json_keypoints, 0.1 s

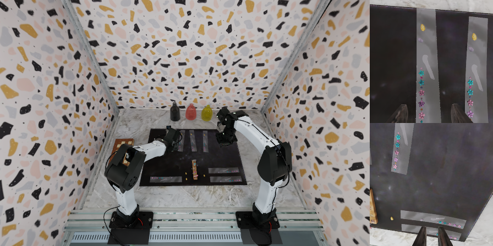R 345 -166 129, 1 5 -100, 18 -98 -5, 15. L 405 139 51, 61 1 -79, 6 -100 3, 46. Camera -122 60 878, 65 -1 -76, 0 -100 1
{"right": {"points": [343.7, -172.2, 248.6, 341.9, -148.8, 129.6, 348.1, -182.8, 127.9]}, "left": {"points": [332.5, 137.6, 145.9, 407.2, 106.0, 51.6, 403.6, 171.5, 49.6]}}

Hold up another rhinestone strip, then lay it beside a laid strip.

{"right": {"points": [343.7, -172.2, 248.6, 342.0, -149.0, 129.6, 348.0, -182.6, 127.9]}, "left": {"points": [331.5, 134.6, 129.8, 402.6, 106.4, 31.7, 397.7, 172.1, 31.3]}}
